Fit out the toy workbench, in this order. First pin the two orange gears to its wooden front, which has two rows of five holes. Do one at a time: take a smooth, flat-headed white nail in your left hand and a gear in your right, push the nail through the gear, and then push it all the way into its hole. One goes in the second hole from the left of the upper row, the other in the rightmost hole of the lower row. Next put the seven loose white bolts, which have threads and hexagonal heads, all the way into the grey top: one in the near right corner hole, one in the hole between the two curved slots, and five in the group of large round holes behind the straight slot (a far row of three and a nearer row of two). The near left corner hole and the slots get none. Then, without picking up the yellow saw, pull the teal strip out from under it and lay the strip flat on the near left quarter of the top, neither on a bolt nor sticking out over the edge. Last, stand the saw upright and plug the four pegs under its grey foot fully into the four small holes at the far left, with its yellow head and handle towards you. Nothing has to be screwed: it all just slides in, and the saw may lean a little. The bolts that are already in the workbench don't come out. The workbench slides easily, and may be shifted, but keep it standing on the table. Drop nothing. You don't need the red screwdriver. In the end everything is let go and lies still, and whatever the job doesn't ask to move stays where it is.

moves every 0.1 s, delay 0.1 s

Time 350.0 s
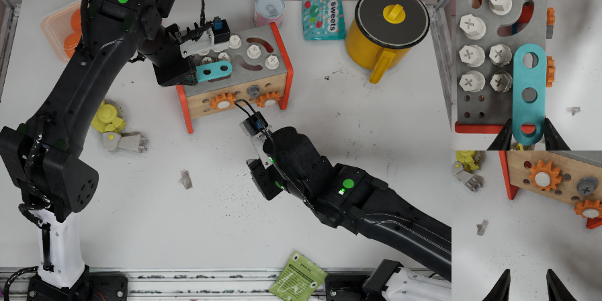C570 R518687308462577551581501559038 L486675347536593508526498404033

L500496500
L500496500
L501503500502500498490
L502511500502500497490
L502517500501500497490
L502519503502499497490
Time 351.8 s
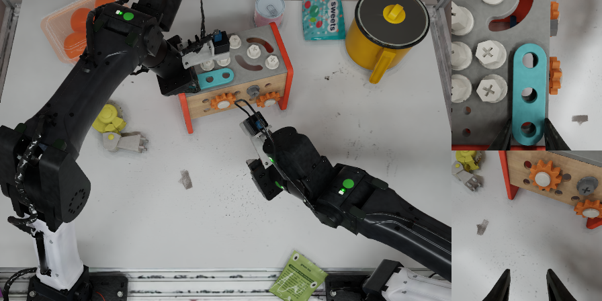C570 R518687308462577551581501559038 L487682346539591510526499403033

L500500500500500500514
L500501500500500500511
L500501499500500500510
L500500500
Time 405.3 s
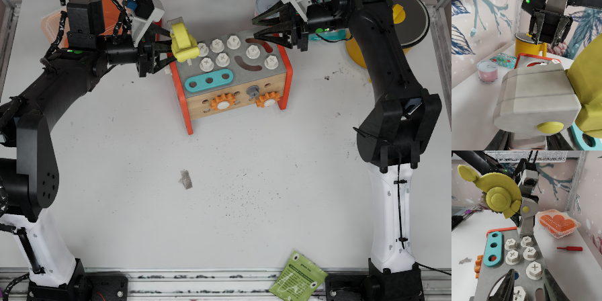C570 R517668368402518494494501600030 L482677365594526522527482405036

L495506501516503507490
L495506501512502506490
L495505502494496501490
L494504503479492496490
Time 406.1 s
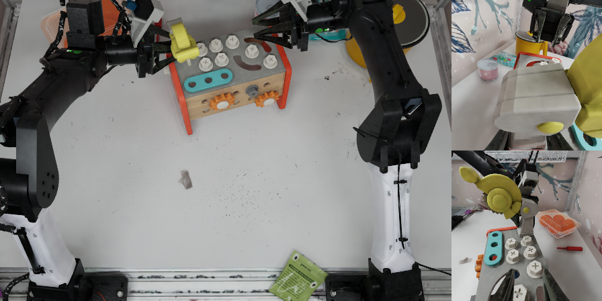C570 R517668368402518494494501600030 L481677365594527522528481406036

L495503502517503507490
L494503502513502505490
L495502503501498502490
L495502503492496499490
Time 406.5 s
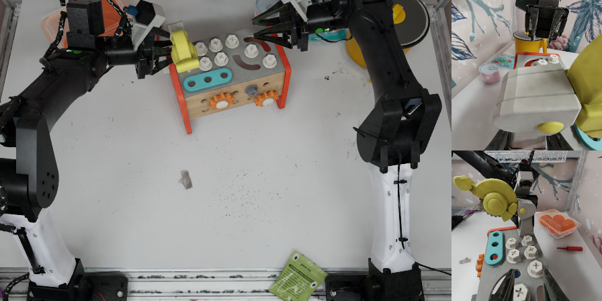C570 R517668368402518494494501600030 L481678365594528522524494403036

L495502503492495499490
L496502503493496499490
L496502503496497500490
L496502502497497500490
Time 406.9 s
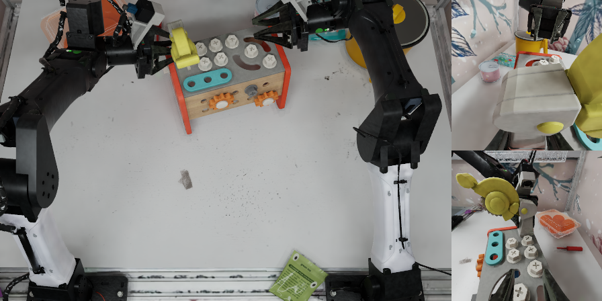C570 R517668368402518494494501600030 L481678365593528522526488404036

L496502502498498500490
L496502502
L496502502
L496502502
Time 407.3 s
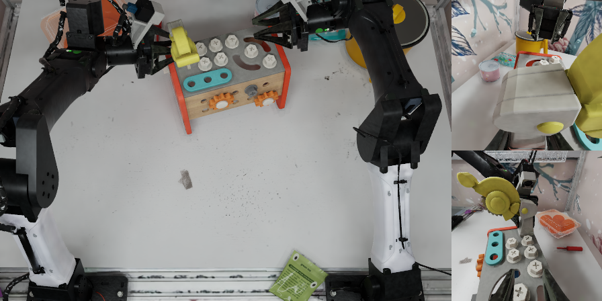C570 R517668368402518494494501600030 L481678365593528522527487404036

L496502502
L496502502
L496502502
L497502502
L498502501
L498502501
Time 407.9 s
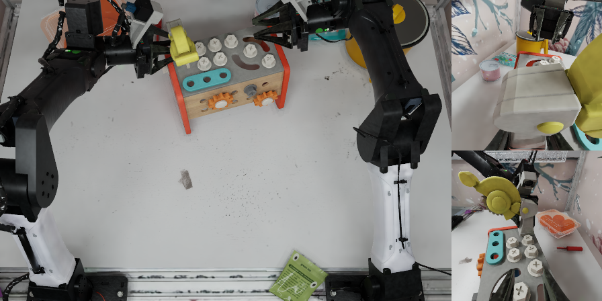C570 R517668368402518494494501600030 L481678366593528523527486405036

L499502501
L499502501
L499502501
L499502501
L499502501
L499502501
L499502501
L499502501
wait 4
R502497495498508488500 L500502500499500503490
R504494490496515476500 L501503500499500504490
R508493484498525468484 L501503500498500506490
R508485485505530466484 L502504500497499506490
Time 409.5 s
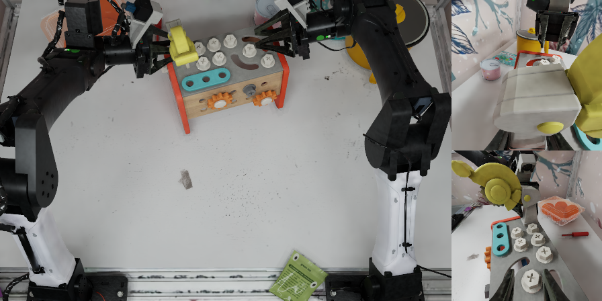C570 R520670363406534501505511599022 L480678366593529523527487405036

R508497483506537469477 L502504500498499505490
R509508490507542472486 L503504499498500504490
R513519494508547479500 L503503499498500503515
R515518499511550485500 L503503499498500503515
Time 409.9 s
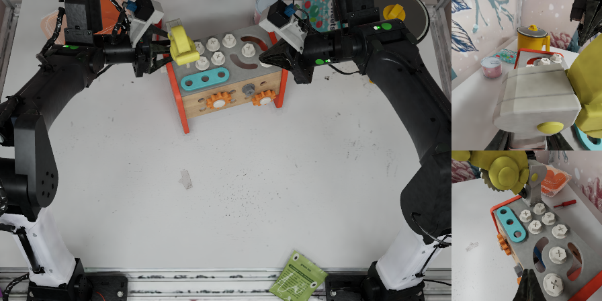C570 R521672349426561526537505593000 L480678366592532523528487405036

R517513500515551494500 L503503499498500503514
R517505502519551501500 L505499497
R517499504522548508500 L504495497
R516495506524546513500 L503492497501503500500
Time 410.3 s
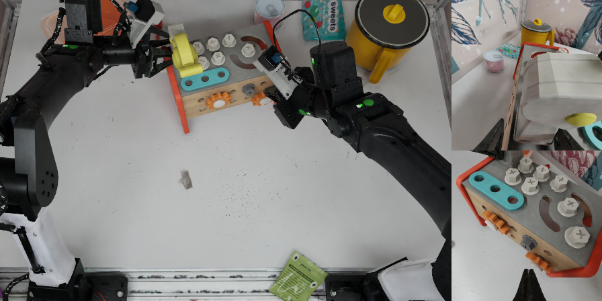C570 R525684338450567556570493571000 L479681366590535525531485406050

R515491506524541517500 L501489496502503499500
R514488505523537520500 L499486495502503499500
R513485505522532522500 L498484494502503499500
R511484504522528522500 L496481494502503499500
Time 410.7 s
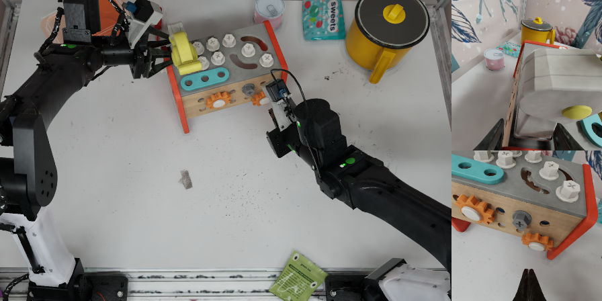C570 R528692333466555576589492545000 L477681366590536524531484406050

R509486502519521520500 L493477493502503499500
R508490500517516517500 L491473492503503499500
R506496502513511513500 L490471493505502499500
R504503502511508510500 L492468494506502499500
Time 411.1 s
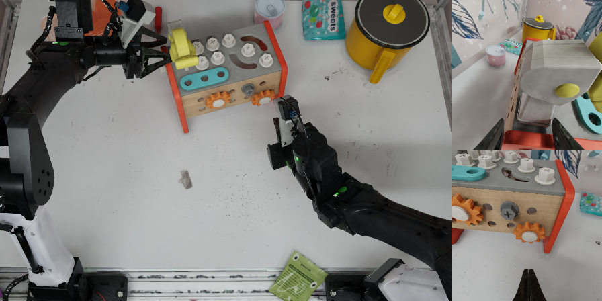C570 R530696330472544585595497532000 L472681367589537525534482407050

R501505507509506508500 L494466494506502498500
R499504511509505507500 L496463494507502498500
R496496517509505507500 L495461495508502498500
R496490521509505507500 L494461495509502498500
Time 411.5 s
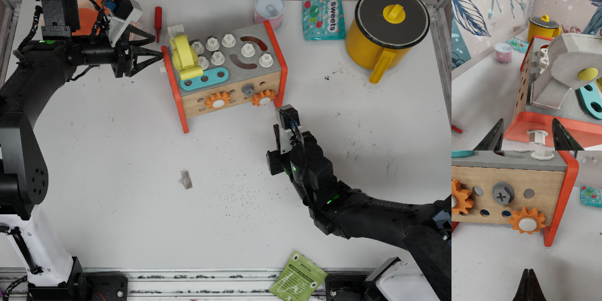C570 R530704331473543586595498530000 L467680368588538529537483409050

R496486524508504506500 L494461496509502498500
R494482526508504506500 L495462495508502498500
R494482526508504506500 L497462495508502498500
R495485522507503505500 L498462494508502498500
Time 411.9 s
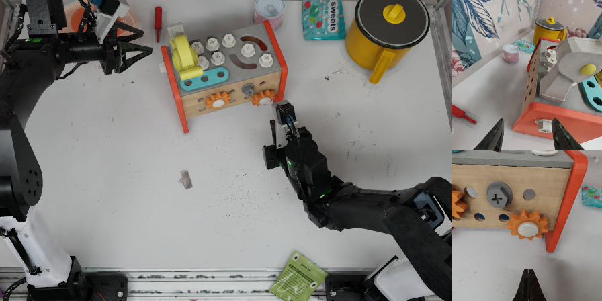C570 R529704336474541587596499529000 L461678369587538533541485410050

R497487517506502505500 L500463493508502498520
R499487513506502504500 L500464493508502498520
R499486510507502504500 L502465493507503498512
R498486509507502504500 L502468493507503498500
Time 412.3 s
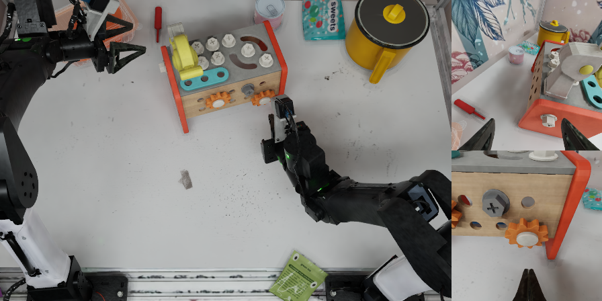C570 R528704337474541587596500529000 L458675370586537536543487411070

R498487509506503504500 L506470493506504498500
R499487509506503504500 L509470492506504498500
R499487509506502503500 L511470492506505498500
R499488509506502503500 L511470492506505498500
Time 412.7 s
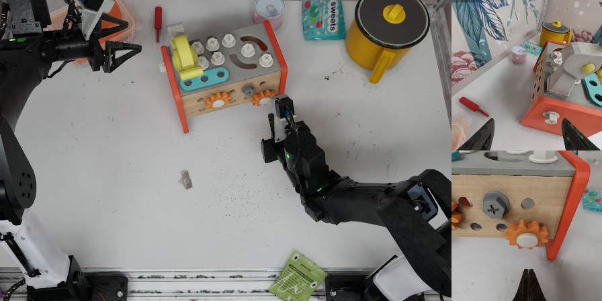C570 R528704338474541587596500529000 L456675370585537537544487411070

R498488509506502503500 L511470492506505498500
R499487509506503504500 L511470492507505498500
R499487509506503504500 L511470492507505498500
R498486509506502504500 L511472492506505498500
R498486509506502504500 L511476493505505498500
R498486509506502504500 L511479493504505498500
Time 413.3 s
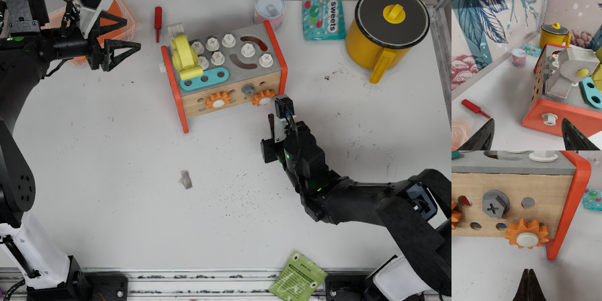C570 R528704338474541587596500529000 L456673370585536538544489411070

R499486509506503504500 L511480493504505498500
R499486509506503503500 L511481493504505498500
R499488508506502503500 L511481493504505498500
R500490507505502503500 L511481493504505498500
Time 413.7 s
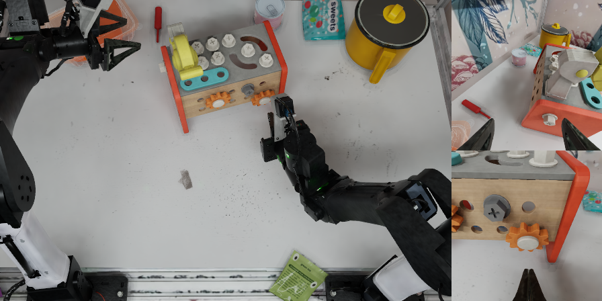C570 R528703338473539588596501529000 L456673370585537538544489411070

R500491506504502503500 L511481493504505498500
R500491506504502502500 L511481493504505498500
R500491506504502502500 L511481493504505498500
R500491506504502502500 L509481494504504498500
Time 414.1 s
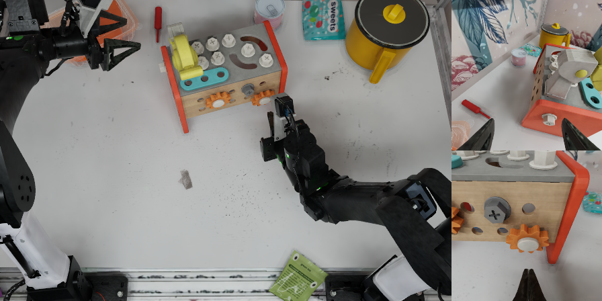C570 R528703338473539588596501529000 L456672370585536538544489411070

R500491506504502502500 L508484494504504498500
R500491506504502502500 L508485494503504498500
R501492505504502502500 L509486494503504498500
R501494504503502501500 L509486494503504498500
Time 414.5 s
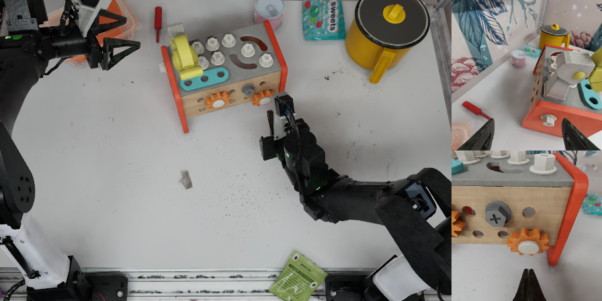C570 R527701339473537589596501529000 L456671370585536538544489411070

R502497502 L508486494503504498500
R502499501 L508486494503504498500
L508486494503504498500
L509486494503504498500
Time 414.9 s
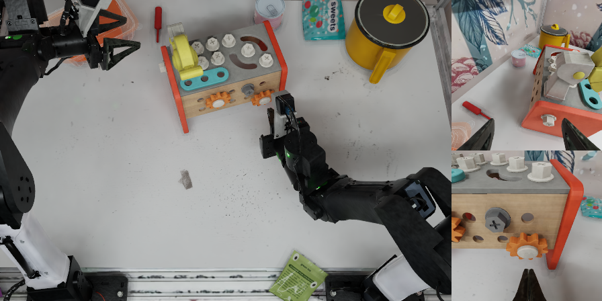C570 R527701340473536590596501528000 L456671370585536538544490411070

L509486494503504498500
L507487495503503498500
L507489496502503498500
L507491497502503499500
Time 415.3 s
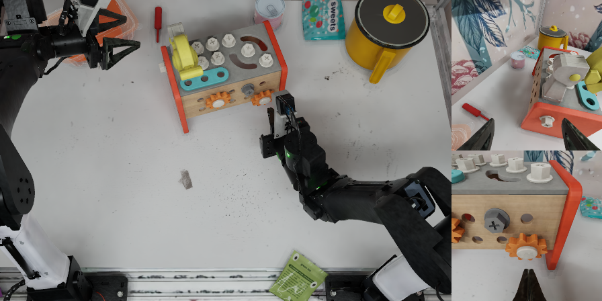C570 R528700340474535590596501527000 L457670369586535537543490410070

L507492497502503499500
L507492497502502499500
L507493496501502499500
L506493496501502499500
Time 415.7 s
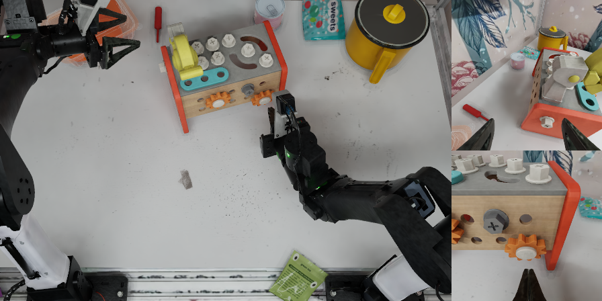C570 R528700340474535590596501527000 L457669369586535537543491410070

L506494497
L506494497
L506494497
L506494497
L506494497
L505494497
L504495497
L502496498
L501498499
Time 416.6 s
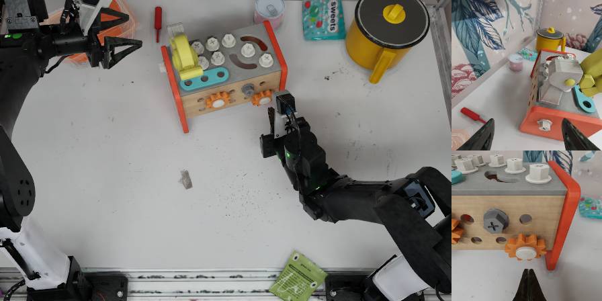C570 R528700340474535590596501527000 L458668369587534537542492409070

hold
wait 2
R498501505
R495502510
R493502515
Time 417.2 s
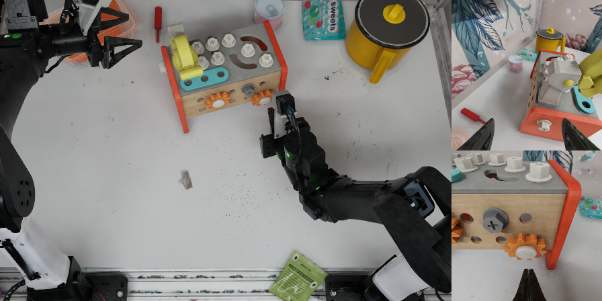C570 R528702340475536590596501527000 L458668368587534536541492409070

R492497519
R493494518
R493495516
R495496511
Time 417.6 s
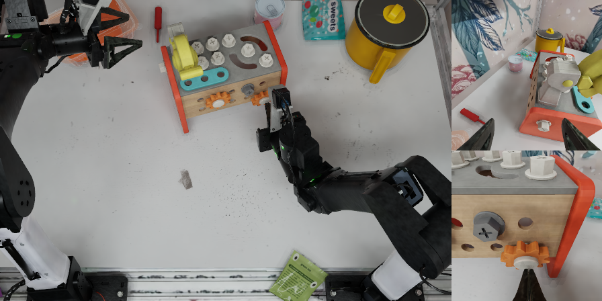C570 R526702345476536590597501526000 L458668368587534536541492409070

R496497507
R497496505
R497496505
R497496505
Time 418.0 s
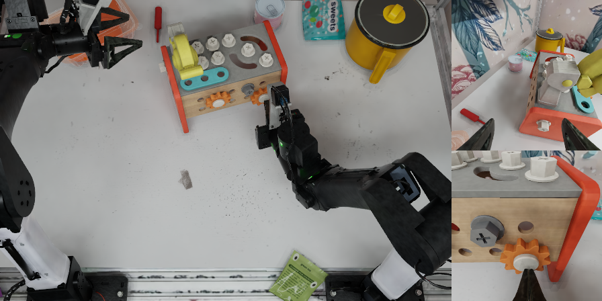C570 R526703346476536590597501526000 L458668368587534536541492409070

R497496505
R497496505
R497496504
R497496502
R497497501
R497497501
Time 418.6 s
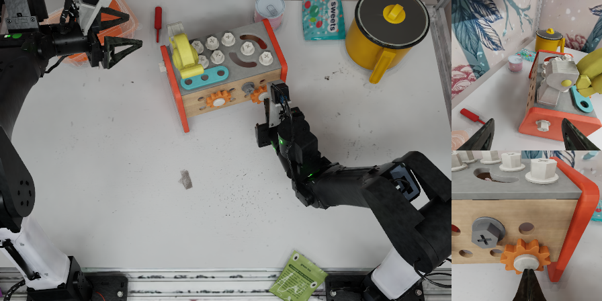C570 R526702347476536590597501526000 L458668368587534536541491409070

R497497501
R497497500
R497497500
R497497500
R497497500
R497497500
R498497500
R498497500
R498498500
R502493488
R506489476
R495481458500499501500
R480476443499498501500
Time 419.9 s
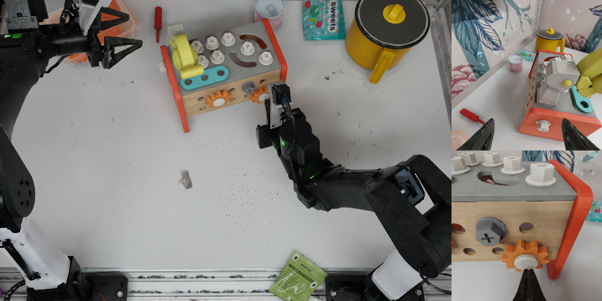C570 R526699342474535590596501527000 L458668368587534536541491409070

R457477446
R449484455497502499500
R459498485496508497500
R471503509497512497500
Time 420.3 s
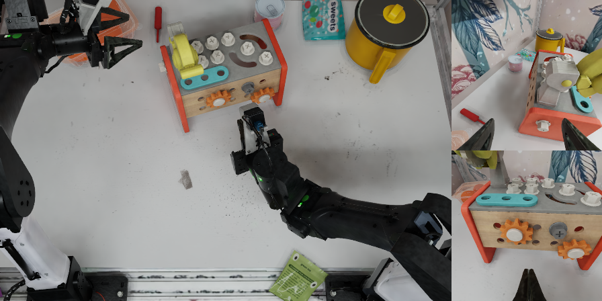C570 R504688327464532588593503537000 L458668368587534536541491409070

R491513523497512497500
R502517524497510497500
R508513515497507498500
R509507509498506499500
